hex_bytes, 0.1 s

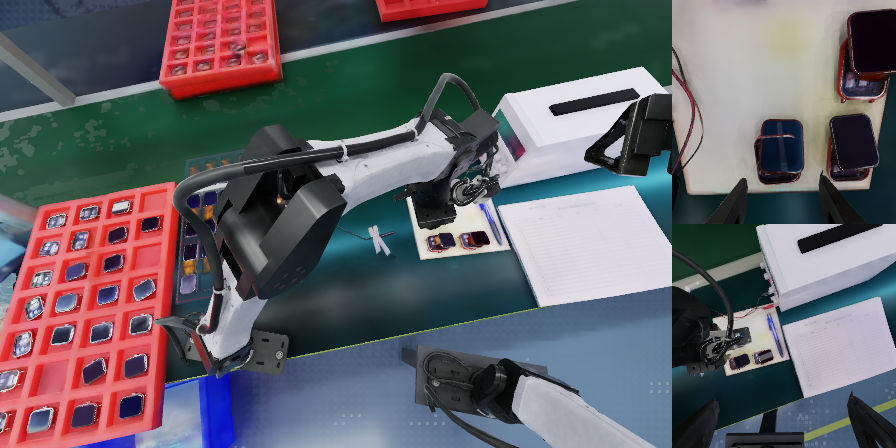R 308 250 171, 8 89 46, 99 -1 -16, 92. L 161 521 233, 21 98 -1, 9 -3 -100, 50. Camera 547, -7 92 38, 100 7 0

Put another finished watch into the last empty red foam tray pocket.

80080080080080080000079A7FE7DC80B7F17C2750
